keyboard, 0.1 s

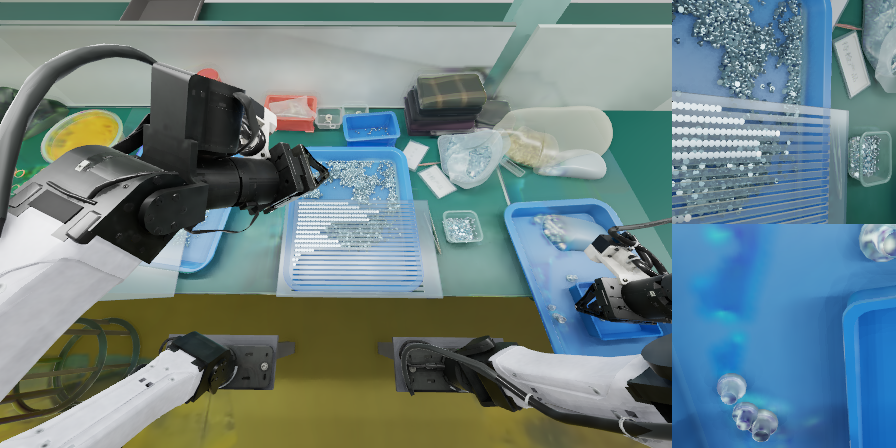R 476 495 52, 0 100 -1, 100 0 -8, 21. L -47 334 226, 55 68 48, 77 -64 3, 62. Camera 559, 0 91 41, 100 0 0

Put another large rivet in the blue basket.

R> a3 f1 w1
